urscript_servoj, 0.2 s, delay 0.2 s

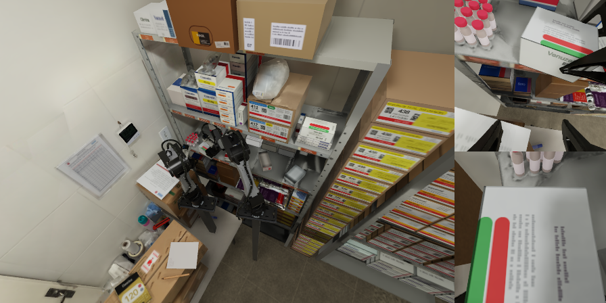R joints 38 124 74 -4 -16 -19, 371 186 40, 27 57 -77, 89 -45 -2, 82. L joints 47 85 24 -2 43 41, 260 280 62, 73 -21 -65, -15 -98 15, 64. Camera -394 -204 1078, 58 21 -78, 21 -97 -11
servoj([0.6631, 2.1590, 1.2886, -0.0720, -0.2841, -0.3402]) # right
rq_move(32) # right
servoj([0.8253, 1.4787, 0.4262, -0.0371, 0.7518, 0.7189]) # left
rq_move(79) # left

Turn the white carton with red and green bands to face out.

servoj([0.6688, 2.1703, 1.2894, -0.0565, -0.2764, -0.3363]) # right
rq_move(44) # right
servoj([0.8279, 1.4925, 0.4255, -0.0232, 0.7315, 0.7238]) # left
rq_move(81) # left
